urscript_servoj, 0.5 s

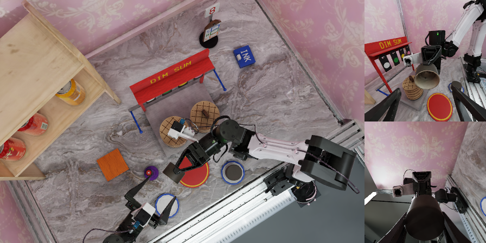R joints 38 91 38 56 -60 90, 213 39 246, -13 99 3, 5 4 -100, 55. L joints -17 38 18 17 51 7, 189 110 257, 37 -93 -3, -93 -36 -10, 88. Camera 186 39 1144, 15 -9 -98, -51 -86 0
servoj([0.6570, 1.5844, 0.6680, 0.9716, -1.0499, 1.5679]) # right
rq_move(106) # right
servoj([-0.3009, 0.6633, 0.3165, 0.3006, 0.8941, 0.1272]) # left
rq_move(17) # left

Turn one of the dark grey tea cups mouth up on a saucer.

servoj([0.6465, 1.5709, 0.6645, 1.0015, -1.0480, 1.5742]) # right
rq_move(142) # right
servoj([-0.3039, 0.6587, 0.3218, 0.3023, 0.8882, 0.1253]) # left
rq_move(18) # left
